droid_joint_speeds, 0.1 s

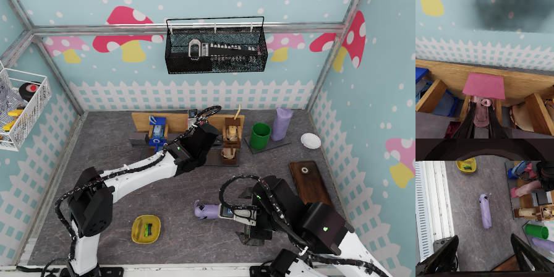R joints 45 41 60 -71 -5 -41, 122 -162 232, 36 49 -79, 93 -14 34, 91. L joints -50 116 96 -16 -48 -31, 444 -26 203, 91 7 -41, 9 -100 3, 18. Camera -116 -70 882, 61 0 -79, -1 -100 0

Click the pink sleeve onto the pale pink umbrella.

[0.00, 0.00, 0.00, 0.00, 0.00, 0.00, 0.05, 0.05, 0.07, 0.28, -0.31, 0.11, -0.06, 1.00]
